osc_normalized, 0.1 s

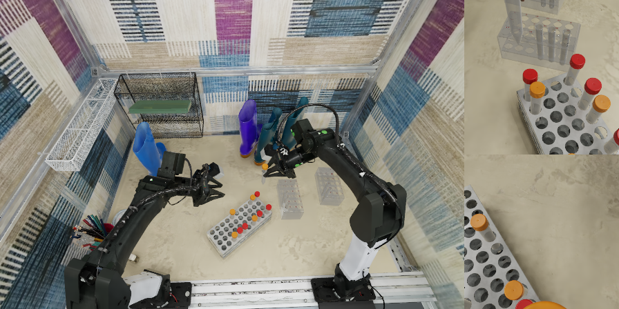R 333 -67 235, -7 79 -61, 100 8 -1, 15. L 265 98 241, 18 -84 -52, -98 -22 2, 33. Camera -107 58 887, 63 -1 -78, -3 -100 -1

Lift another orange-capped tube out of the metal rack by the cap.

[0.001, -0.087, 0.002, 0.001, 0.001, -0.020, 0.79, -0.031, 0.012, -0.041, 0.003, -0.003, 0.002, 0.08]
